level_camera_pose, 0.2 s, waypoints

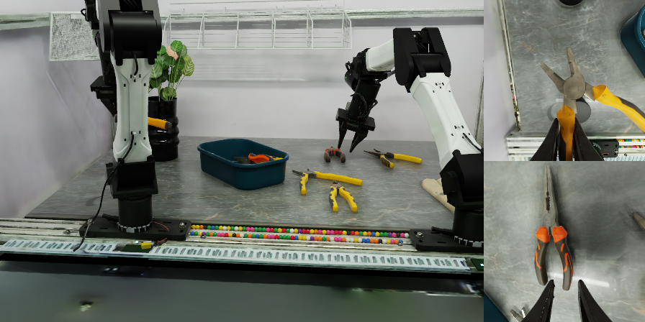R 289 349 1345, -23 95 22, 96 26 -10, 29. L -269 227 1116, 1 97 24, 100 1 -10, 18. Camera 394, 0 28 96, 100 0 0
R572587586477595522596526490029 L433557529501597524600501490018

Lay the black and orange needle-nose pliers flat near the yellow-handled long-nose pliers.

R570577584477595520597525493030 L433557529501597524600501490000
